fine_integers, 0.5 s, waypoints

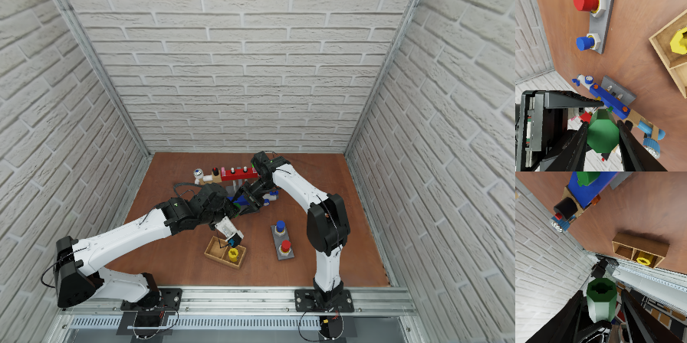R 269 6 194, -31 73 -61, -49 -67 -55, 50. L 237 19 207, 46 -45 -76, -31 72 -62, 35. Camera -140 -73 889, 64 1 -77, 1 -100 0
26937,550,19407,-22666,4584,6472,4964,23684,1892,20720,-6478,25713,-8296,3549

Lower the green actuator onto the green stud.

27038,-4135,22310,-23247,4479,6428,4992,23674,1906,20785,-6458,25709,-8319,0
